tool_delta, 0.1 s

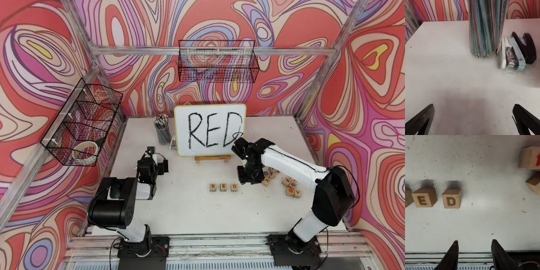R 197 769 362, 1 100 -3, 100 -1 1, 41. L -243 819 509, -8 46 88, 100 5 7, 94. Camera 882, 0 77 64, 100 0 0

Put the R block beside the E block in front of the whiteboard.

R496520483499502501501 L500500500
